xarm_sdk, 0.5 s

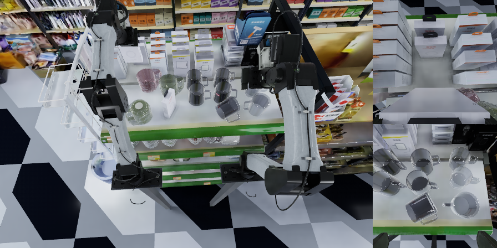R 259 -241 296, 64 1 -77, 1 -100 -1, 92. L 524 244 264, 61 -4 -79, -5 -100 1, 78. Camera -188 23 827, 47 -2 -88, -6 -100 -1
right.set_servo_cartesian([258.9, -241.2, 296.0, -179.5, -39.7, 0.0])
right.set_gripper_position(850)
left.set_servo_cartesian([524.1, 243.6, 263.7, 179.0, -37.6, -2.1])
left.set_gripper_position(716)

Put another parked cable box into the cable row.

right.set_servo_cartesian([258.9, -241.2, 296.0, -179.5, -39.8, 0.1])
left.set_servo_cartesian([584.1, 246.4, 194.6, 179.6, -37.8, 0.0])
left.set_gripper_position(657)
